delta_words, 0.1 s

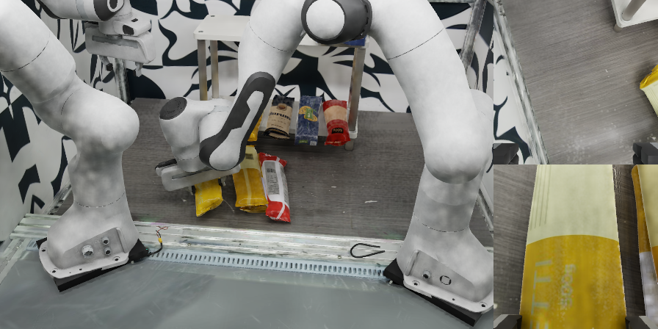R -105 777 1106, 21 94 27, 96 -25 11, 64. L -335 533 1307, 0 100 1, 92 1 -40, 77. Camera 826, 0 54 84, 100 0 0

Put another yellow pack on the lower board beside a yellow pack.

R right 1 up 46 near 1 tipaway 0 close 41 L right 0 tipaway 0 open 1
